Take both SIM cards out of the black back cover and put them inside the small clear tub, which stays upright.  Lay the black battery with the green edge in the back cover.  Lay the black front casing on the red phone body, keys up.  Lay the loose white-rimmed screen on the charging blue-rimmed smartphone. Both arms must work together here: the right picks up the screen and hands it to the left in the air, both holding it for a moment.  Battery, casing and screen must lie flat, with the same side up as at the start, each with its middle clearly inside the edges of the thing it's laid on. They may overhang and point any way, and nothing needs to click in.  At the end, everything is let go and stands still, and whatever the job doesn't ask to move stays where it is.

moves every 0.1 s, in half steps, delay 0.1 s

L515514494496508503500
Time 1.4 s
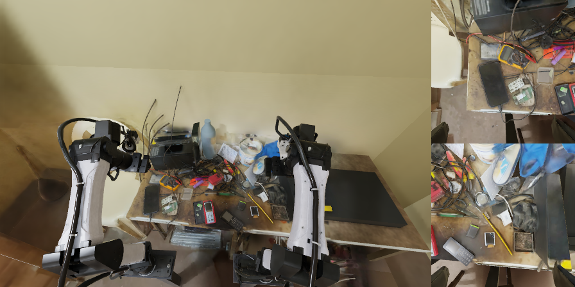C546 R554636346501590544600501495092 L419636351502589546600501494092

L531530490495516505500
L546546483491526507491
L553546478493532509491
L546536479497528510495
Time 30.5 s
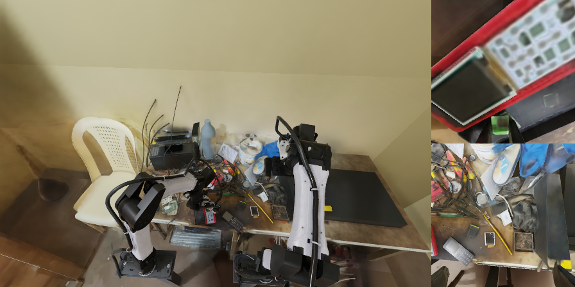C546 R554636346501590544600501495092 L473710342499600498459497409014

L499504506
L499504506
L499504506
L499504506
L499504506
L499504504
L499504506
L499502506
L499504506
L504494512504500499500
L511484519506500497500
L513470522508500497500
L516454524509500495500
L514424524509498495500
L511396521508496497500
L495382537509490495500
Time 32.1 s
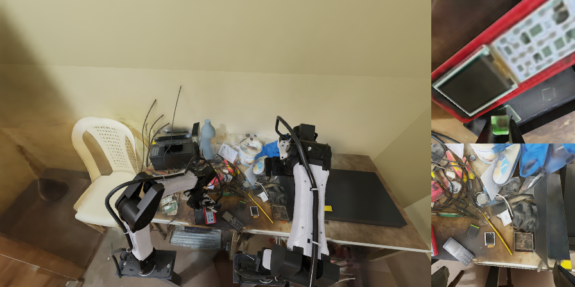C546 R554636346501590544600501495092 L473707342498600496459495409014

L480378555513484492500
L457410565513482492500
L439440571511484494500
L434458564510490497500
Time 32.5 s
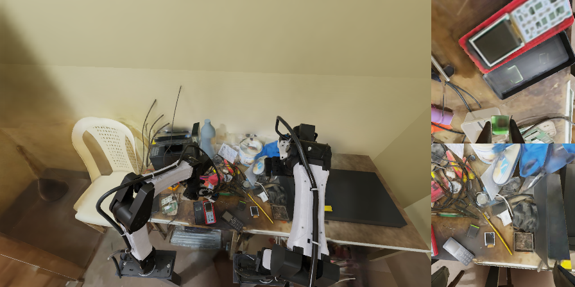C546 R554636346501590544600501495092 L469694348498600496466496406014

L438482559508490497500
L441504555506490499500
L454510543504492499500
L472528528502494502500
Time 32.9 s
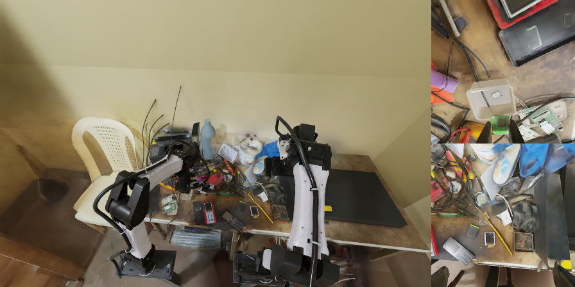C546 R554636346501590544600501495092 L459694355500600497473497404014

L486534514
L488532504500496502500
L486528502
L489522506
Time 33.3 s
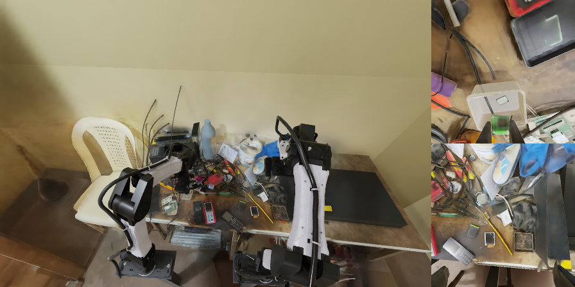C546 R554636346501590544600501495092 L458700357500600498474498403014

L489522506
L488514504
L488510504
L489510508
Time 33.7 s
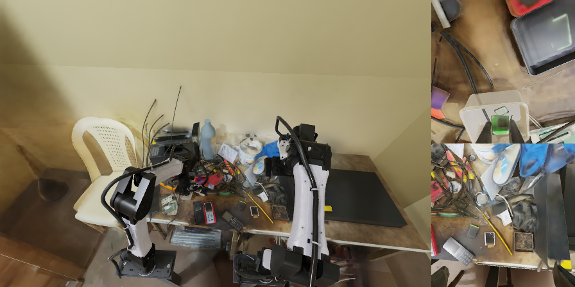C546 R554636346501590544600501495092 L458705357500600498474498403014

L489512508
L489514506
L489512506
L489506506
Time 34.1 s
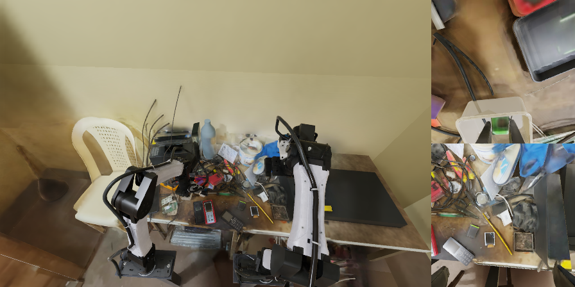C546 R554636346501590544600501495092 L458707357500600498474498403014

L489500506
L489496508
L491496507
L491496507
L491496507
L489496508
L489496508
L491496507
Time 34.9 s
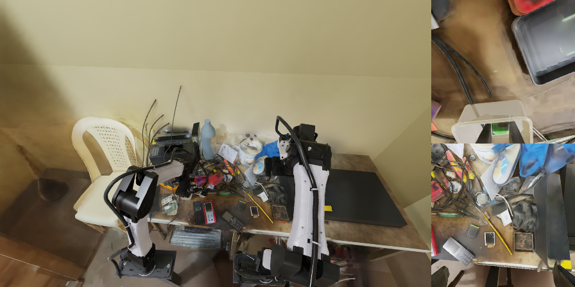C546 R554636346501590544600501495092 L457708357500600498474498403014

L493496507
L493496507
L493496507
L493496507
L493496507
L493496507
L495496507
L497496505
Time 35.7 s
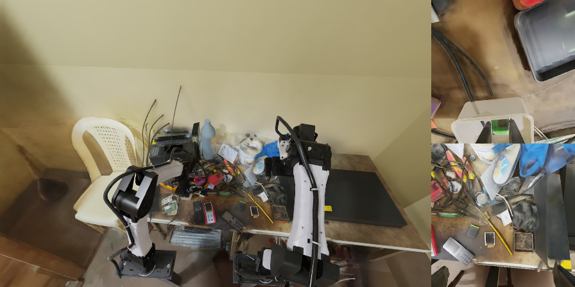C546 R554636346501590544600501495092 L457708357500600498475498403014

L499496504
L499496504
L499496504
L499496504
L499496504
L499496504
L501496504
L501496504
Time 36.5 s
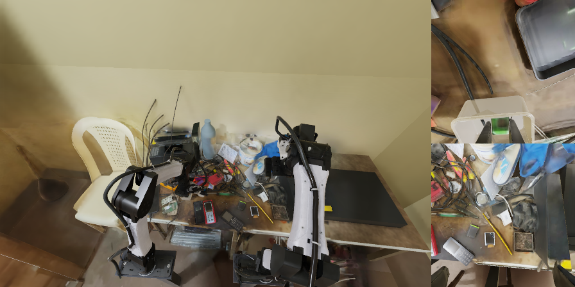C546 R554636346501590544600501495092 L456708357499600498475498403014

L501496504
L501496504500500500514
L503496504500500500506
L503496506
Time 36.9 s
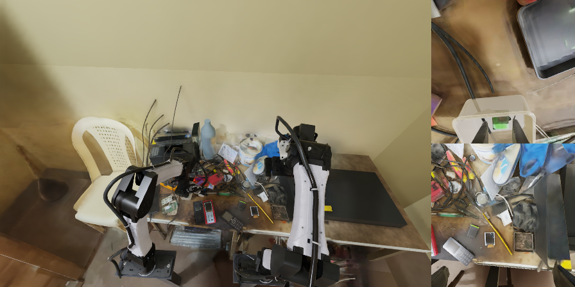C546 R554636346501590544600501495092 L456708358499600498475498403022

hold
hold
hold
hold
hold
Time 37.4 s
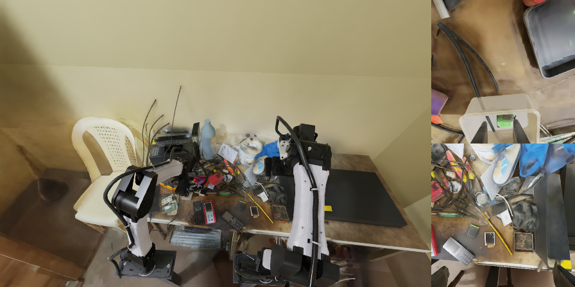C546 R554636346501590544600501495092 L456708359499600499475499403021

hold
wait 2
R496508501498502500500 L503490508504500497500
R490518499496502501500 L506480515506500497500
R482536499492506501500 L506460517508500497500
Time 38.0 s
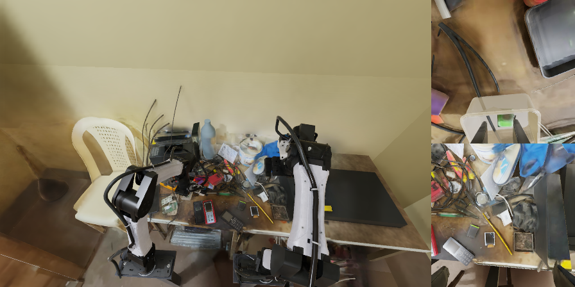C546 R554636346501590544600501496092 L457707359499600499475499403021

R473550498488510502500 L506446515508500497500
R469560494486516502494 L505430509506494497500
R467564493486520502494 L503416510508488497500
R466566491486522502494 L504416512511474494504
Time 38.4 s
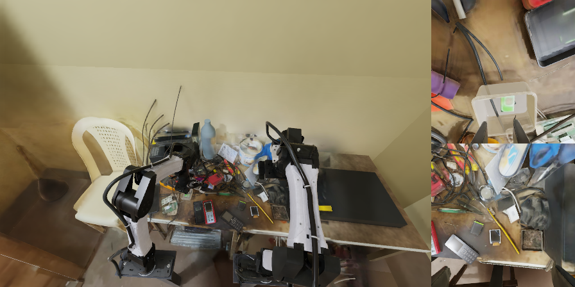C546 R549645346500593537600502495088 L457701359499600497476497403021

R468566490486524502500 L504422512511462494500
R469566492484524502495 L492438503510452497507
R469568492484524502500 L484450498508446497505
R469570494484524500495 L466458489508444497506
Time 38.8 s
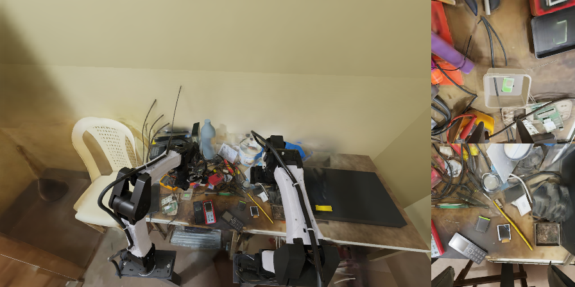C546 R542656346500596529599503488081 L456693360499600498493498400027

R469576494482524501500 L458462486510444497500
R467580495480524501495 L448470475508444497506
R467580495480524501500 L440484462504444499505
R467578495482522501495 L440492460500446500507
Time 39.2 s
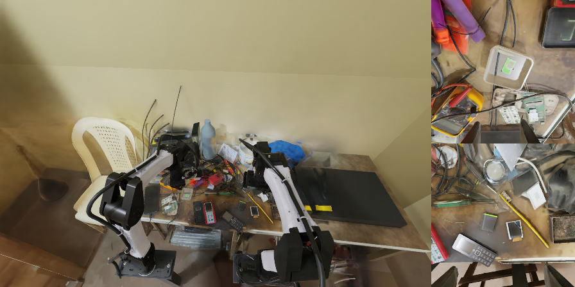C546 R536668345501598521598503481075 L450688358500600501522501402034

R467578495482522501500 L442494462500446500505
R469578492482522499500 L444494463502446500506
R469580492482520499500 L446494461502446500500
R472578490482520499494 L446494461502446500506
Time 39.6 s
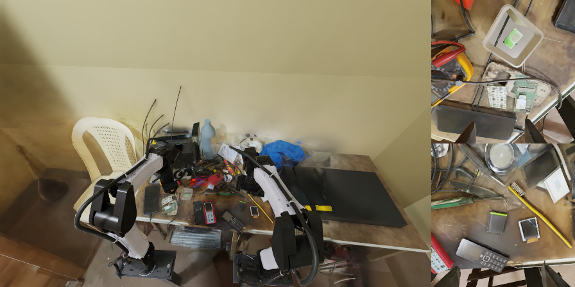C546 R530680345501599512596502474071 L440688353499600499548500412042

R476578489482522501494 L446494463502446500500
R486574490482520501495 L446496461500448500506
R492570489482518501500 L448496461500450500505
R494548489486514502500 L465498469502464500500
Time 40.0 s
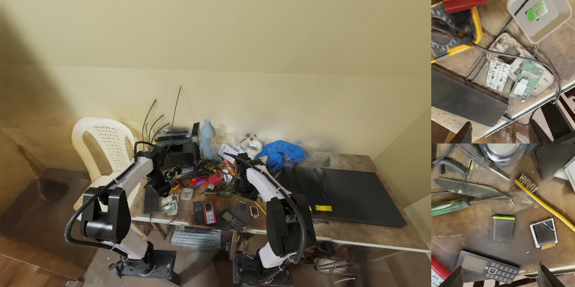C546 R527691345501600504594500466064 L431687349499600499570500429050

R496540488492510501500 L472498472502468500500
R497534490496506501500 L474498473502470500500
R498536488494504499500 L472498474500470500500
R498532488494504499500 L476498475500476500500
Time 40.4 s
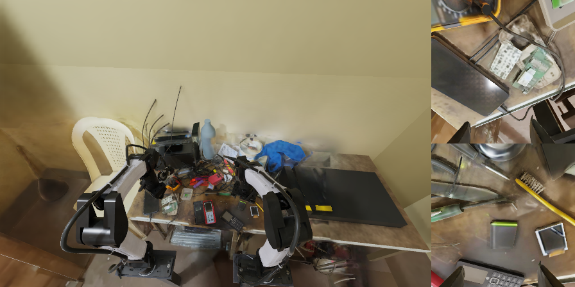C546 R527697345501600501593500463063 L425687346500600499582500443051

R499528490494504499500 L483498476502480500507
R499524490496504501500 L485500478502482500507
R499524490 L485498480502484500500
R498524488496504499500 L485500480502484500500
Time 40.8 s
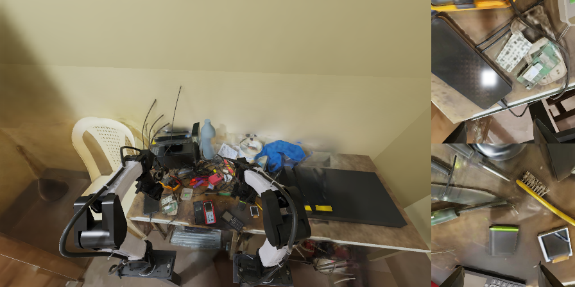C546 R527699345501600501593499463063 L422687345500600499587500451057

R498524488494504499500 L485500478500484500500
R500520488494504499500 L489498479502488500500
R499516490496504499500 L496498482502492500500
R499514490 L500498484
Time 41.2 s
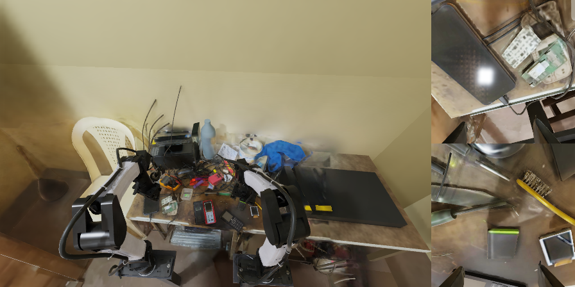C546 R527701345501600500593499463063 L420687344500600498591500458057

R499512490 L500500486
R499512490 L500500486
R499510490 L500500486
R499510490 L502500486
R499510490 L502500486
R499510490 L502500486
R499510490 L502500486
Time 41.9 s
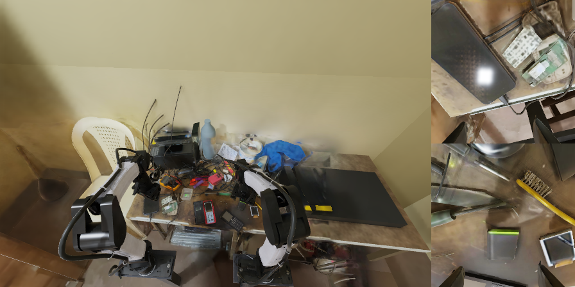C546 R527702345501600500593499463063 L420687343500600499591500459057

R499508492 L502500486
R499506496 L501498492
R500504498
hold
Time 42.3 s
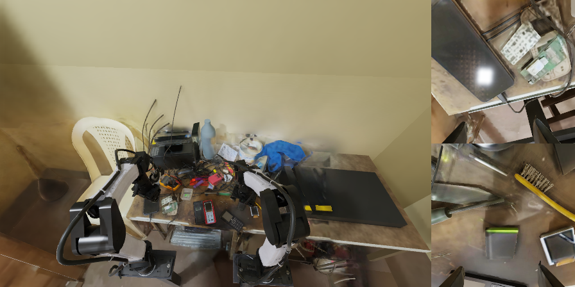C546 R527702344501600499592499461063 L420687342500600499591500459057

hold
hold
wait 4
R502512502500500500488
R503522504500500500488
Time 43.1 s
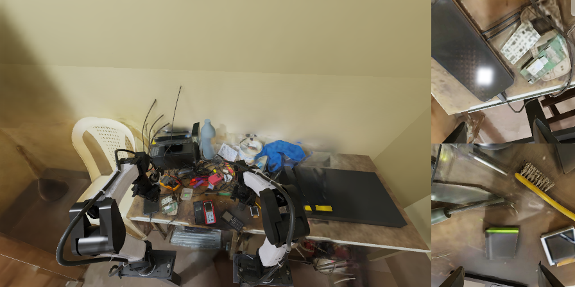C546 R526703344501600499592499461060 L420687342500600499591500459057

R504524499498498500494
R506522497
R504516499
R504516499
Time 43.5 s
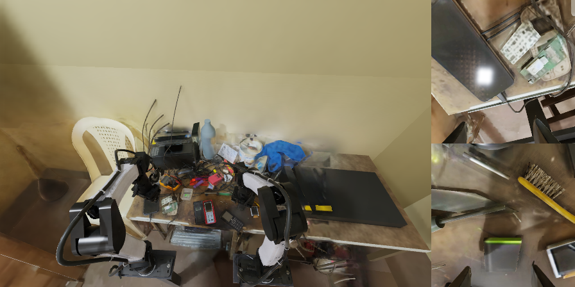C546 R526707344501600499592499461051 L420687342500600499591500459057

R504514499
R504514499
R504514499
R504510499
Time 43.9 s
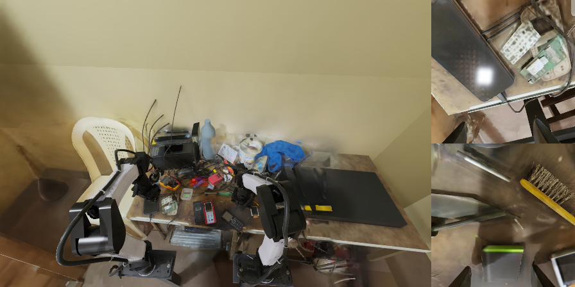C546 R526709344501600499592499461051 L420687342500600499591500459057

R504504499
R504500501
R504500501
R504500501
R504500501
R504500501
R504500501
hold
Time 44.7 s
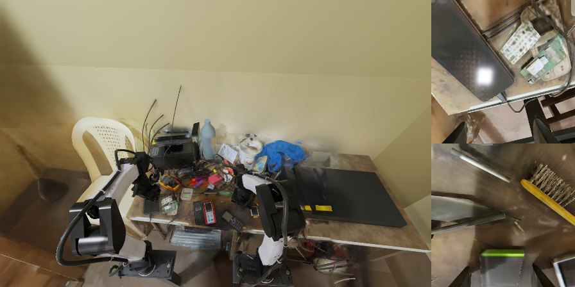C546 R526710344501600499592498462051 L420687342500600499591500459057

hold
R500500500500500500494
R500500500500500500494
R500500500500500500488
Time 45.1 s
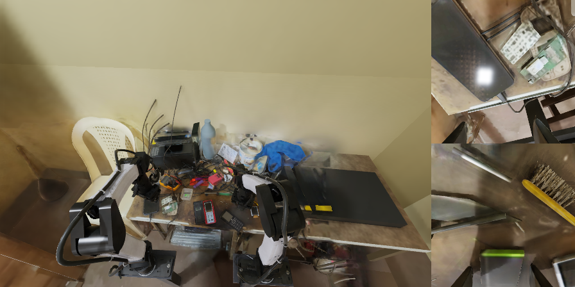C546 R526710344501600499593498462047 L420687342500600499591500459057

R502500500500500500488
R502500502500500500488
R502500500500500500488
R500500500500502500488
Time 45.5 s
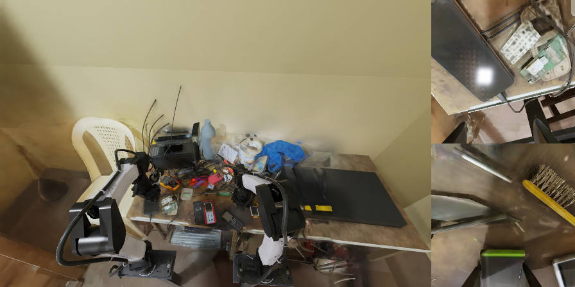C546 R526710344501600499593498463034 L420687342500600499591500459057

R500498500500502500494
R500498500500502500494
R502500502500502500494
R502500502500502500504
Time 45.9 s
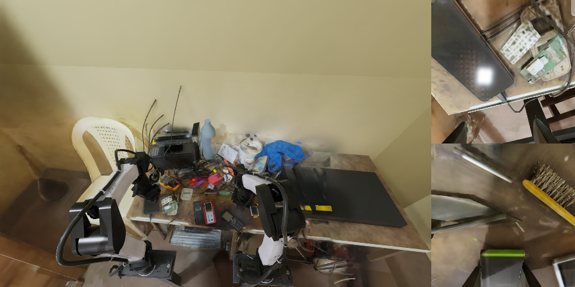C546 R526710344501600499593498463034 L420687342500600499591500459057

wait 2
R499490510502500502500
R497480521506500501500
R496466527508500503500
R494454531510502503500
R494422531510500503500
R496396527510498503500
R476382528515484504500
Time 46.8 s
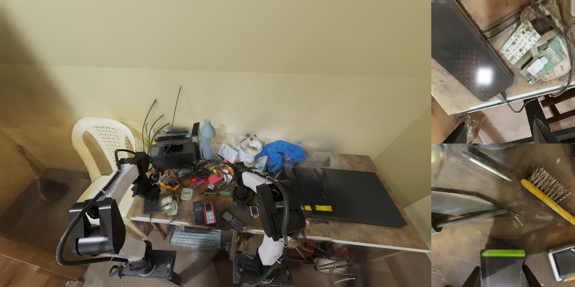C546 R526706344502600496593497463034 L420687342500600499591500459057

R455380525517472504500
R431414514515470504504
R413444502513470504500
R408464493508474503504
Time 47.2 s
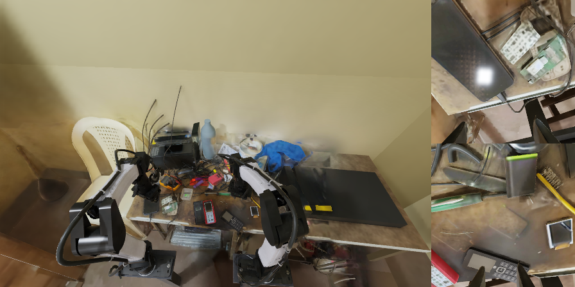C546 R520693345501600499597498474025 L420687342500600499591500459057

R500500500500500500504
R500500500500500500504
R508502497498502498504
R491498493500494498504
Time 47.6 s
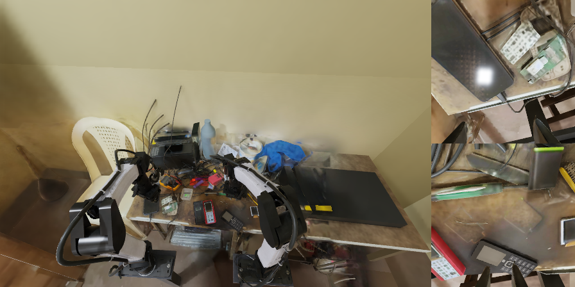C546 R516692344501600499598499479016 L420687342500600499591500459057

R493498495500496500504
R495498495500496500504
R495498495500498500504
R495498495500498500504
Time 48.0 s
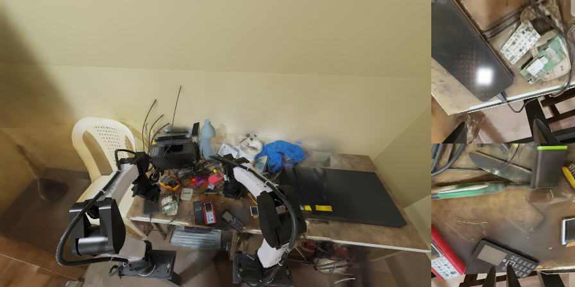C546 R515692344501600499598498480007 L420687342500600499591500459057

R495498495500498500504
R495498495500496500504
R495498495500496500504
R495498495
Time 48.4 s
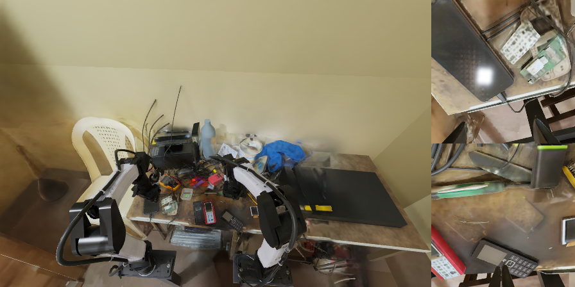C546 R515692344501600499598498480000 L420687342500600499591500459057

R495498497
R495498497
R495496497
R495496497
R495496497
R495496497
R496498499
R500500500500500500500
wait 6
R519500520504500499514
R536498539510500499510
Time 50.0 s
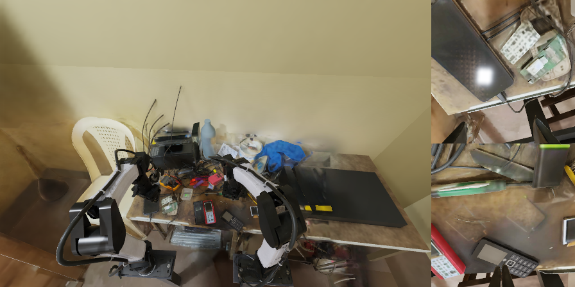C546 R515692344501600499598498481000 L420687342500600499591500459057

R551496559514500498517
R560496570518498496511
R547494560516496496506
R546488566518494496515
